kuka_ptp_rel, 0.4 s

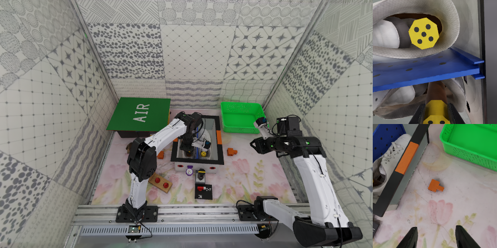R joints 1 61 78 -73 -11 -16, 247 -270 281, 54 19 -82, 34 -94 0, 45. L joints -39 114 105 -78 8 65, 286 40 141, -7 -15 -99, -96 26 3, 26. Camera -132 80 886, 63 -2 -77, -1 -100 2

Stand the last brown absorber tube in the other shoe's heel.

R: GRIP(44.9)
L: PTP_REL {A1 0.00, A2 -0.07, A3 -2.53, A4 2.45, A5 0.00, A6 0.01}
L: GRIP(0.0)
